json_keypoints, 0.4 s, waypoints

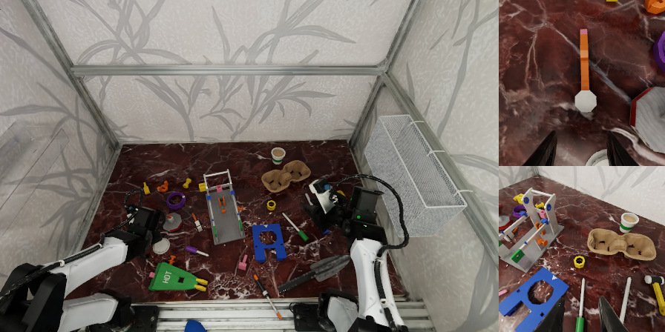R 283 -262 200, 67 55 -50, 63 -77 0, 35. L 259 296 44, 51 30 -81, 48 -88 -2, 48. Camera -121 -72 892, 63 0 -78, -1 -100 0
{"right": {"points": [203.1, -327.7, 260.5, 266.1, -240.9, 199.9, 300.9, -283.4, 200.2]}, "left": {"points": [197.6, 259.6, 140.5, 274.9, 265.8, 42.7, 242.1, 325.5, 44.4]}}

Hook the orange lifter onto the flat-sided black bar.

{"right": {"points": [203.1, -327.6, 260.6, 266.2, -241.0, 200.0, 300.8, -283.3, 200.2]}, "left": {"points": [199.9, 258.5, 146.6, 282.9, 266.7, 53.7, 248.7, 326.2, 53.8]}}
